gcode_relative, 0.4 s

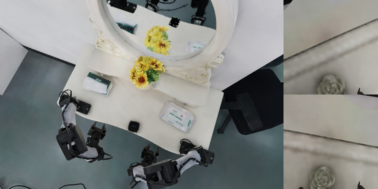R -66 -160 74, 74 -9 -67, -3 99 -17, 51. L -59 227 72, 75 25 -61, 1 92 40, 51. Camera -33 -76 1238, 22 10 -97, 36 -93 -1

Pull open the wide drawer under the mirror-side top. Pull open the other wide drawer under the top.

T1 G91 G1 X12.4 Y-0.8 Z-9.9 A0.6 B-0.1 C0.1 S47.3
T2 G91 G1 X12.2 Y5.0 Z-8.8 A-0.1 B-0.2 C0.0 S47.3
